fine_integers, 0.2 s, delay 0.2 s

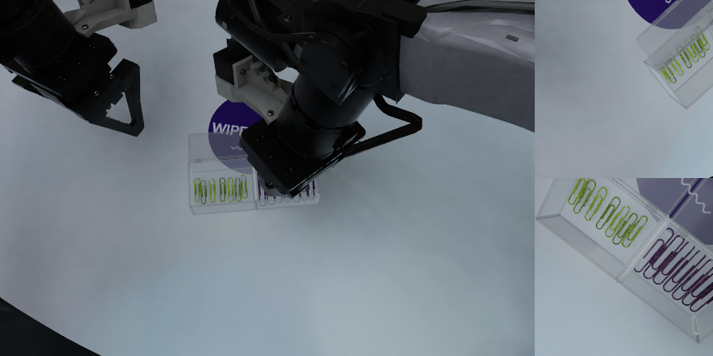R 231 -5 112, -7 24 -97, 60 -76 -23, 30. L 304 173 132, -17 -28 -95, -56 -76 32, 78. Camera 55 18 567, 36 -2 -93, -4 -100 0
23124,-512,11159,-27344,-9372,-113,2988,30401,17265,13159,26812,-8678,-1165,7789

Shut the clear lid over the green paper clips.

23557,-517,12648,-23275,-13391,-2919,2958,31295,10571,12259,22542,-12050,-1096,7770
